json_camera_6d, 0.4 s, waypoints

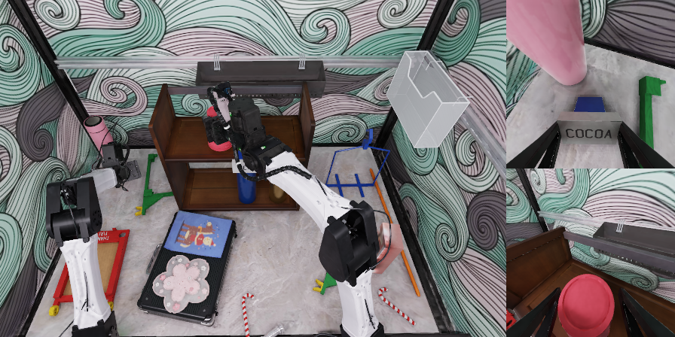R -94 -144 800, -49 -49 72, 86 -38 34, 79. L -484 15 1114, -26 -2 97, 93 -27 24, 72. Camera 880, -1 -65 -76
{"right": {"position": [-0.094, -0.144, 0.800], "rotation": [-0.107, -0.788, -0.606, 0.863, -0.376, 0.336], "gripper": 0.079}, "left": {"position": [-0.484, 0.015, 1.114], "rotation": [-0.259, -0.962, -0.088, 0.931, -0.273, 0.242], "gripper": 0.072}}

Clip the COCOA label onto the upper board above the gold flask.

{"right": {"position": [-0.067, -0.131, 0.760], "rotation": [-0.104, -0.786, -0.609, 0.856, -0.382, 0.347], "gripper": 0.079}, "left": {"position": [-0.456, 0.020, 1.019], "rotation": [-0.328, -0.938, -0.117, 0.913, -0.346, 0.214], "gripper": 0.030}}
